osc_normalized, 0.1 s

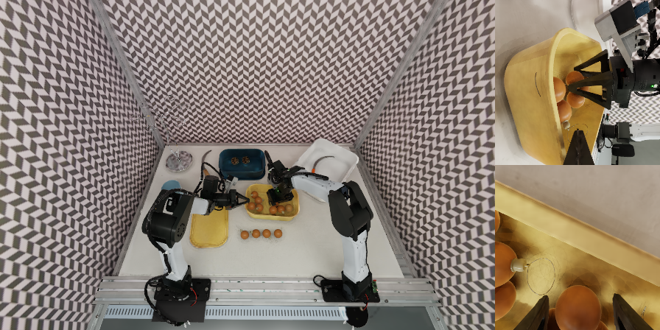R 356 -61 29, 7 17 -98, 36 -92 -13, 54. L 336 74 76, 16 -94 -31, -17 -34 92, 0. Camera -111 64 882, 63 1 -78, 1 -100 0

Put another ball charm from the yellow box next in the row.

[0.003, -0.007, -0.004, -0.001, 0.001, -0.005, -0.03, 0.000, 0.003, 0.000, 0.000, 0.000, 0.000, 1.00]
